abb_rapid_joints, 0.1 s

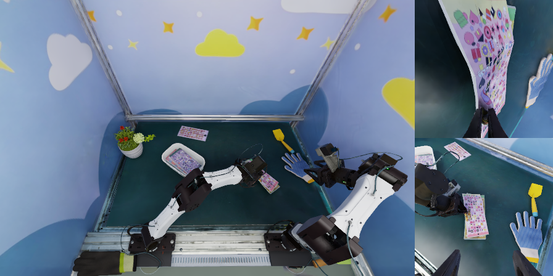R joints -51 69 82 -94 -50 -81, 213 -360 303, 67 39 -63, 53 -84 4, 60. L joints -61 134 106 -26 -3 -96, 301 -207 55, 35 -48 -80, 47 -65 60, 8. Camera -123 65 893, 64 -1 -77, 0 -100 1
T_ROB_R: MoveAbsJ [-51.4,69.4,82.4,-94.0,-49.6,-80.6], vmax, fine, tool0;
T_ROB_R: g_MoveTo 59.9;
T_ROB_L: MoveAbsJ [-60.6,134.2,105.9,-26.3,-3.4,-95.6], vmax, fine, tool0;
T_ROB_L: g_MoveTo 8.4;

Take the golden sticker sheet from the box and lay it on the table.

T_ROB_R: MoveAbsJ [-51.2,69.0,82.4,-95.6,-49.4,-80.2], vmax, fine, tool0;
T_ROB_R: g_MoveTo 60.0;
T_ROB_L: MoveAbsJ [-60.3,136.1,106.9,-26.3,-2.7,-94.6], vmax, fine, tool0;
T_ROB_L: g_MoveTo 1.8;
